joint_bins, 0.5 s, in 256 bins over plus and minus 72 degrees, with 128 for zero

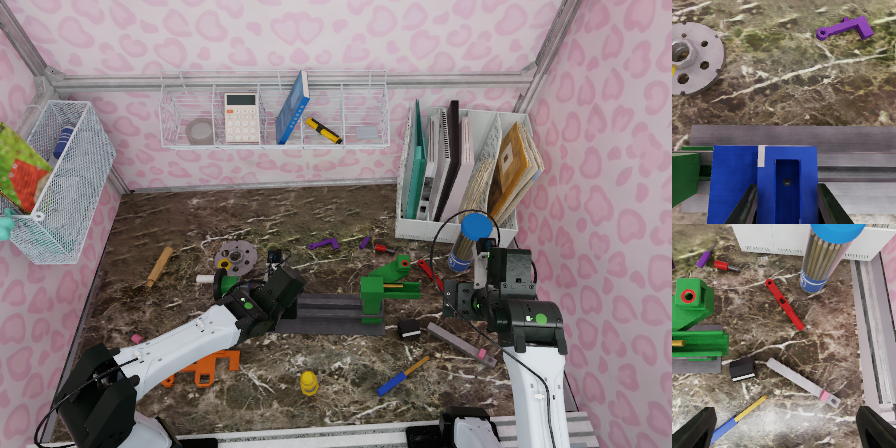R joints -6 57 72 -72 0 0, 229 -330 257, 54 -5 -84, -10 -99 -1, 93. L joints -47 92 64 -31 -25 -36, 315 67 120, 61 -5 -79, -8 -100 1, 36. Camera -88 -45 979, 57 -3 -82, -5 -100 0

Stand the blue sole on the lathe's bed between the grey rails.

128 128 128 128 128 128 255 128 129 126 131 128 128 0
